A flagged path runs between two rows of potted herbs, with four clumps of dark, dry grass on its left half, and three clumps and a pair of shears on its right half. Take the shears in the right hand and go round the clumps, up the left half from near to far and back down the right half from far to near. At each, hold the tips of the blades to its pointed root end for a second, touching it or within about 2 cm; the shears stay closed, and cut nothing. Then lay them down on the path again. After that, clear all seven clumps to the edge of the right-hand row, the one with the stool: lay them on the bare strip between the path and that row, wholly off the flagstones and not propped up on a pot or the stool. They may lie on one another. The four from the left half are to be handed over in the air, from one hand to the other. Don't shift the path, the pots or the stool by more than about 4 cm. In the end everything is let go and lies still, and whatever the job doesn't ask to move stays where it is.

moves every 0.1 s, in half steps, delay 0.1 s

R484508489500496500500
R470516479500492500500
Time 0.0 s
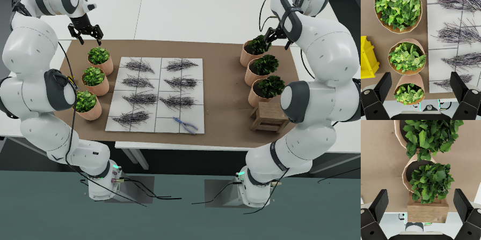C564 R616683436500599489600500495088e601624325 L386686449500600494600499491087e391625334

R448528463502486502500
R433536449504480501500
R434532443506480501500
R435532435506478501500
R436532431506478501500
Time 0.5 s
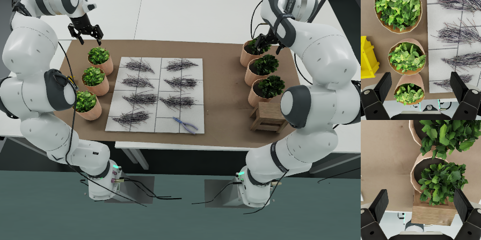C564 R604689431500599488600501504088e600623320 L386686449500600494600499491087e391625334

R436536431506476501500
R455526445506482501500
R453528446506480501500
R451530444508480500500
R440534440508476500500
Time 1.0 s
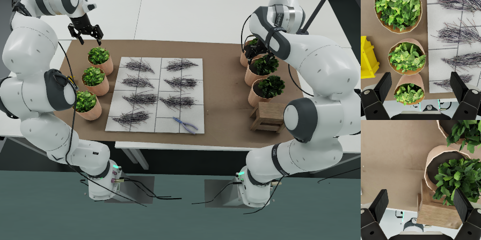C564 R593695423501599489599501515088e599621311 L386686449500600494600499491087e391625334

R454526450506482501500
R452526448507482503500
R449528446507480503500
R438532442507478503500
R450526452507482503500
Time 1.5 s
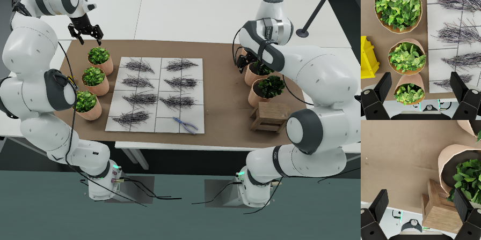C564 R583701415502599490597500526088e599621304 L386686449500600494600499491087e391625334

R448526449507482505500
R445526447507482507500
R436532441507478507500
R448524451507484507500
R446524449507482507500
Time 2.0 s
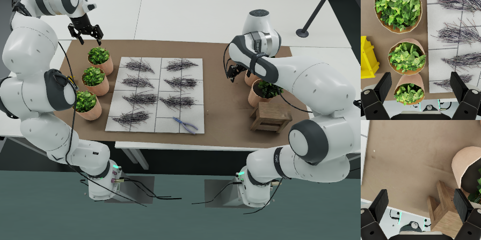C564 R572708407504600492593500537088e599621299 L386686449500600494600499491087e391625334

R441526448505482507500
R432530444505480507500
R448524453505484507500
R446526451505482507500
R446526449505482507500
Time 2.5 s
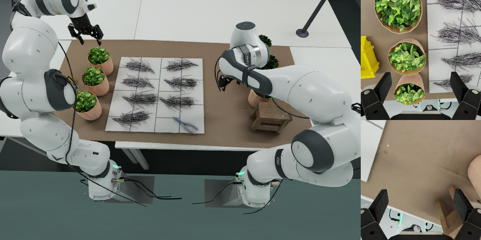C564 R561713400504600493589500546088e599622294 L386686449500600494600499491087e391625334

R434530443505480507500
R450522452505484507500
R448524451505484507500
R446524449505482507500
R437530445505480507500
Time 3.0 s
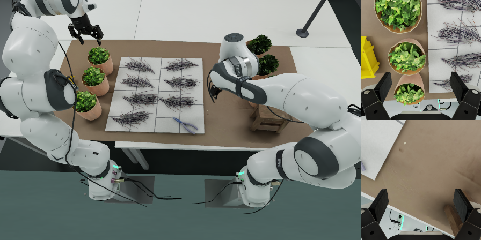C564 R551719392504600494583500555088e599622292 L386686449500600494600499491087e391625334

R451522454505484507500
R448524453505484507500
R446524453505484507500
R437528447505480507500
R451520456503484507500
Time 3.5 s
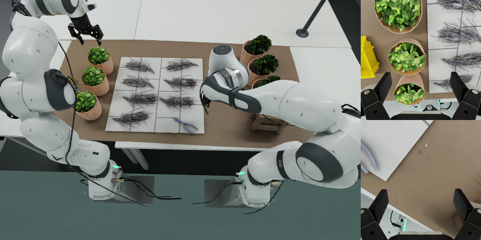C564 R539725385504600496577500564088e599622291 L386686449500600494600499491087e391625334

R449524455503484507500
R445526455503484507500
R435532449503482507500
R449526459503486506500
R446532459501484506500
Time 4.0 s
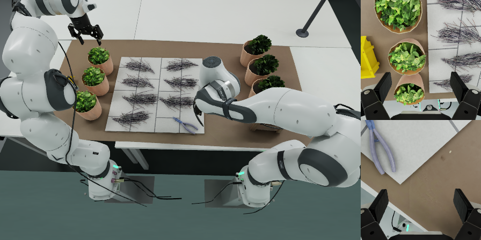C564 R529730376503600499569499572088e599622291 L386686449500600494600499491087e391625334

R440536461501484506500
R435538459501484506500
R435550457499484504500
R437558459499486504500
R454546472499492504500
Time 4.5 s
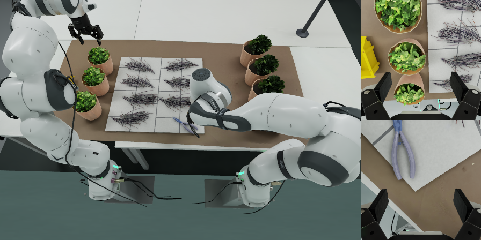C564 R519736369502600501560498580088e597622293 L386686449500600494600499491087e391625334

R466552480499496504500
R475552486
R479554488
R484542489499502504500
R488536492
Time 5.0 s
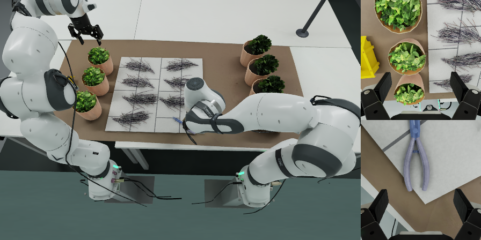C564 R515745366501600500557500582088e593621298 L386686449500600494600499491087e391625334

R491530498
R493528497
R494528499
R496526499
R496526499
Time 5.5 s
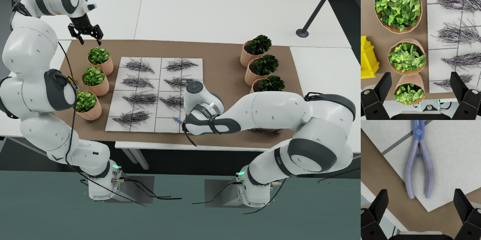C564 R514750365500600499556501583088e591621302 L386686449500600494600499491087e391625334

R496524501
R496522501
R498516502
R498510502
R499506504
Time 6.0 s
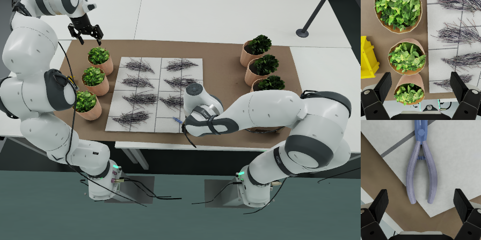C564 R514753365500600498557502582088e590621304 L386686449500600494600499491087e391625334

R499504504
R499504504
R499504504
R501504504
R503504504
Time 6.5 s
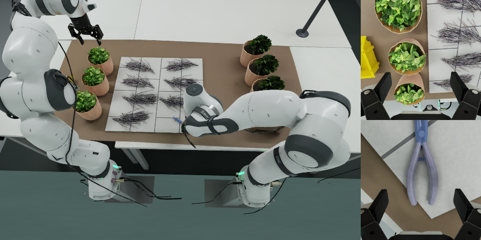C564 R513753365499600499558501582088e589621304 L386686449500600494600499491087e391625334

R503502504
R503502504
R503500504
hold
hold
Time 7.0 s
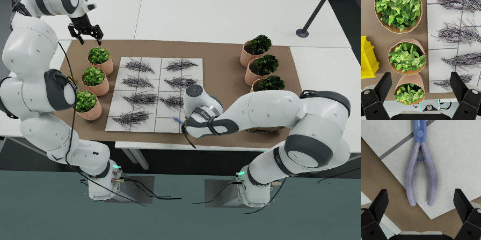C564 R514754365499600500558501582088e589621304 L386686449500600494600499491087e391625334

hold
hold
hold
R500512500500498500489
R502524498500498500489
R504536497500500500479
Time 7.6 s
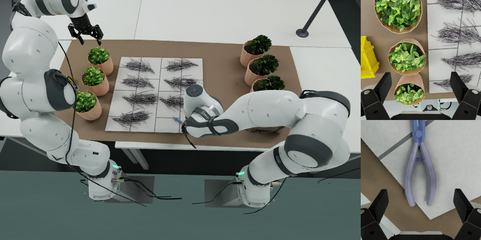C564 R514754365500600500557500582077e589622305 L386686449500600494600499491087e391625334

R503544495500500498489
R502534498500500498490
R500520498
R498508500
hold
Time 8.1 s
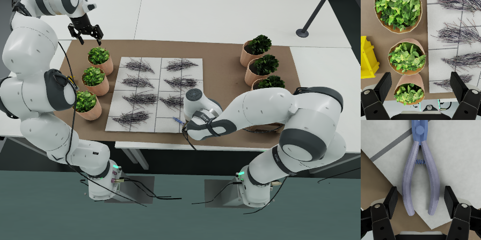C564 R514760365500600500557500582066e587622308 L386686449500600494600499491087e391625334

hold
hold
R498498502500502500460
R498498500500502500460
R498498500500500500460
R508506499498500500460
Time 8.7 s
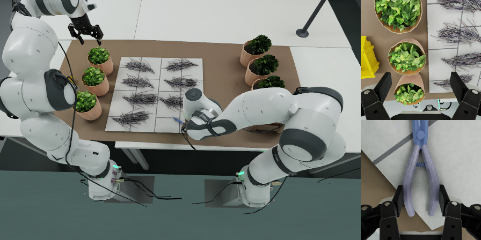C564 R513759365500600501557500582049e587622308 L386686449500600494600499491087e391625334

R508506499498500500460
R508506499498500500460
R508506499498500500460
R508506499
R508506499
R508506499
R508506499
R502474491490510500490
R495442483480518500490
R477412478469528498490
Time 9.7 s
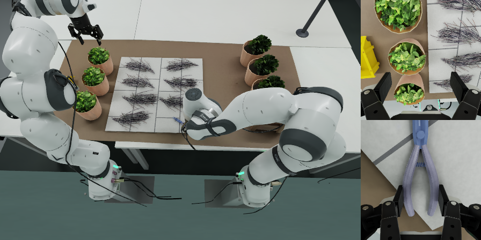C564 R514759365500600498560501580049e587622308 L386686449500600494600499491087e391625334

R453384476464532501490
R420384485464534503490
R400398490464534505490
R409426491468528504490
R399448493466526504490
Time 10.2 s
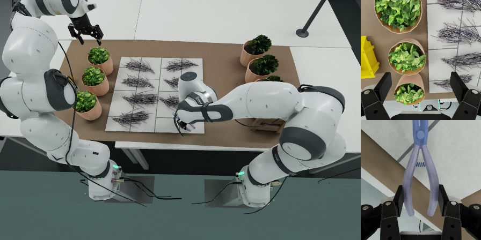C564 R506744363500598480575514565049e586622311 L386686449500600494600499491087e391625334

R391460496464528503490
R396466497464526505490
R388462499462526505490
R384456500462528505490
R393454496464524505490
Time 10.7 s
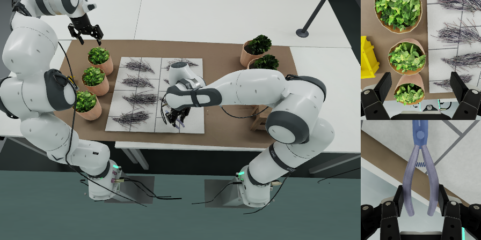C564 R492742364495593464585523548049e580626323 L386686449500600494600499491087e391625334

R387450497464526505490
R383446496462526505490
R393448494466524504490
R387446493464524505490
R382446492462526505490
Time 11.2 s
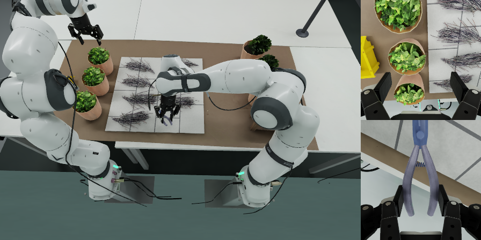C564 R477738367488586451591529529049e573631335 L386686449500600494600499491087e391625334

R390446488466522504490
R384444487464522505490
R379442486462524505490
R388442487467522506490
R384440487465522507490
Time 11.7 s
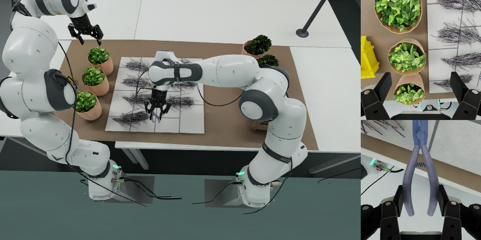C564 R462735368478577440594532507049e567639344 L386686449500600494600499491087e391625334

R382438488463524507490
R390438486467520506490
R386436487465520507490
R382434488463522507490
R390434486465520507490
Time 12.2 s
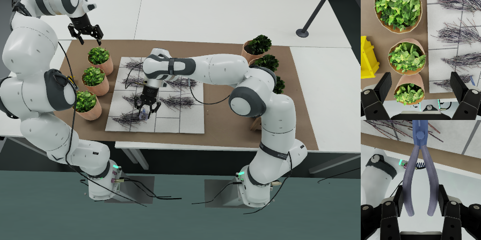C564 R447732370467566433594531485049e562647351 L386686449500600494600499491087e391625334

R388434487465522507490
R384432487463522507490
R392432488467520508490
R386432489467522508490
R380430490465524509490
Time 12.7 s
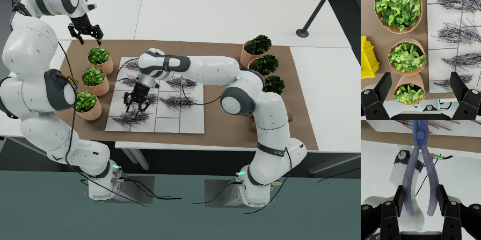C564 R432728371457554428590526465049e556656356 L386686449500600494600499491087e391625334

R388432491469522510490
R382432492467524510490
R379432494465526511490
R389432493469524510490
R385432495467524510490
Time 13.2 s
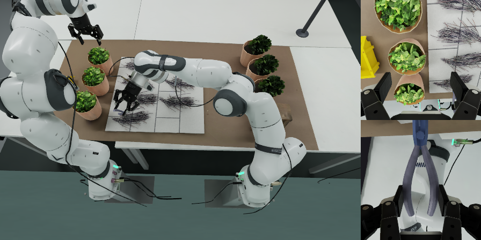C564 R416725372444542429583519447049e551664358 L386686449500600494600499491087e391625334

R381430496465526511490
R395432493470522512490
R404452498470524512490
R414466500469524510490
R423472502469522510490
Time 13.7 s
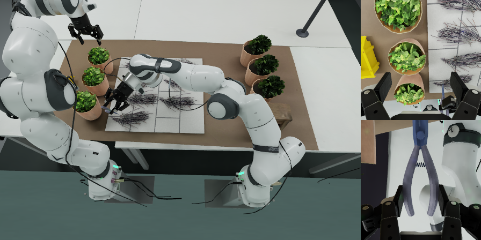C564 R402723374433532433572509432049e546672358 L386686449500600494600499491087e391625334

R439476501474518511490
R451476499478514512490
R459480498484510511490
R465484496488508510490
R471488497489508508490
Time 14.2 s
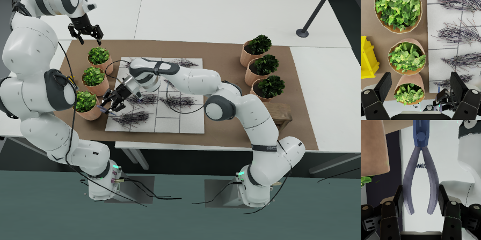C564 R397725376427523436566502425049e544677359 L386686449500600494600499491087e391625334

R473492499491508508490
R476496501491508508490
R478500500493508507490
R480500500493506507490
R484500499497504507490
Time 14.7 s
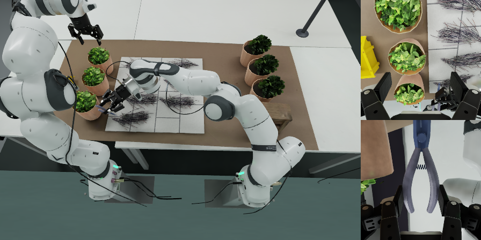C564 R396726377425520437564499423049e544678359 L386686449500600494600499491087e391625334

R486498499497502507490
R485498497499502506490
R485498497499502506490
R485498497499502506490
R485498497499502506490
R485498497499502506490
R485498497499502506490
R485498497499502506490
R485498497499502506490
R485498497499502506490
R485498497499502506490
R485498497499502506490
R485498497499502506490
R485498497499502506490
R486466501499506504490
R485432505501508504490
R489420530501516504490
R496408552502520502490
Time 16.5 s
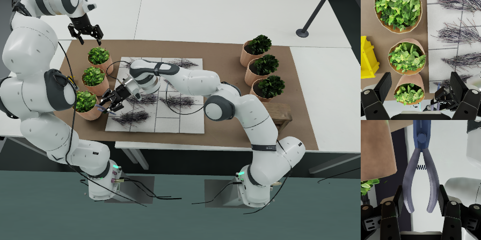C564 R395725379422521441561499420049e544678360 L386686449500600494600499491087e391625334

R502404555500520502490
R507416560500520502490
R508432564500520502490
R508446564500520500490
R507454568498520500490
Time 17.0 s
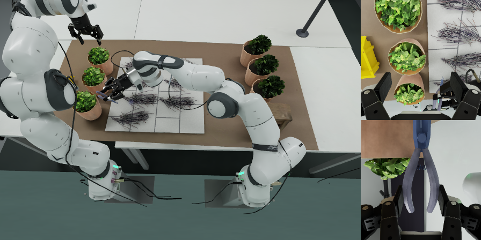C564 R397719396415525453549500413049e547674361 L386686449500600494600499491087e391625334

R505454570498520502490
R502450567498518502490
R497456562499518504490
R492462552499516504490
R485460529499512506490
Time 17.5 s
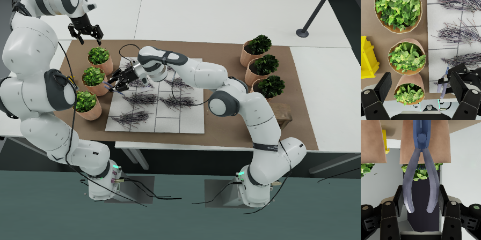C564 R402721412411529464537499407049e549674362 L386686449500600494600499491087e391625334

R480472514500508508490
R477480506498506509490
R476486502498504511490
R475480499498502511490
R473476495500502512490
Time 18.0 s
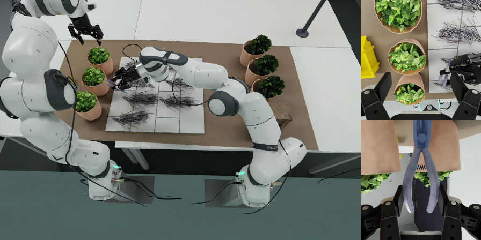C564 R403726416410531468533498406049e549675363 L386686449500600494600499491087e391625334

R472470493500500512490
R472470491502500512490
R472472491503500514490
R472478491502500512490
R472484491502500512490
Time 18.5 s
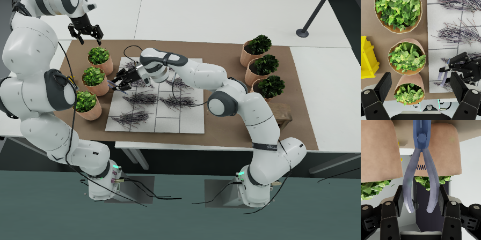C564 R403727416410530469532497405049e549677363 L386686449500600494600499491087e391625334

R471486489502500512490
R471486489504500511490
R473486489504500511490
R473486489504500511490
R475484488504500511490
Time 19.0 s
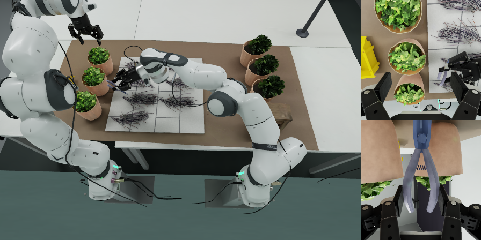C564 R403728417410530469532496405049e548677363 L386686449500600494600499491087e391625334

R475484488504498511490
R475484488504498511490
R478484490504498509490
R480482494503500507490
R485480497
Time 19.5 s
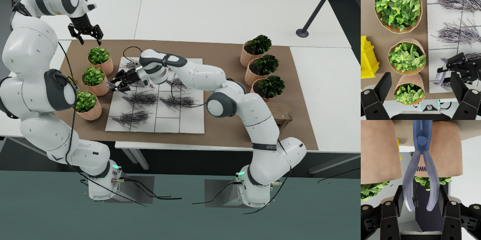C564 R401728415409527469532499405049e548678363 L386686449500600494600499491087e391625334

R492480500
R498484500
R503488504
R505494503
R506496501
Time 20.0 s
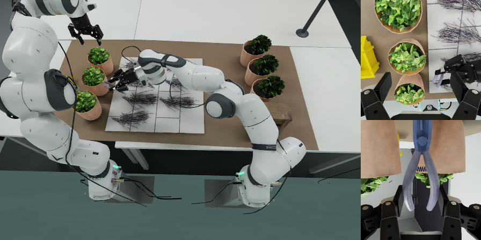C564 R399726415408526469532501405049e547679363 L386686449500600494600499491087e391625334

R506498499
R504498497
R504498497
R504498497
R504498497
R504498497
R504498497
R504498497
R503500495
R503502495
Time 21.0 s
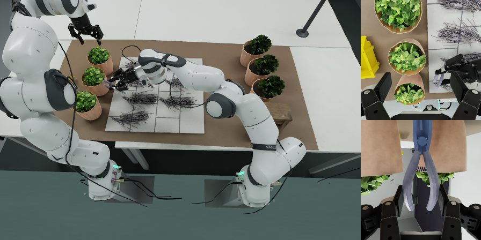C564 R399725416408526470532501405049e547679363 L386686449500600494600499491087e391625334

R503502495
R503504495
R503502495
R504500497
hold
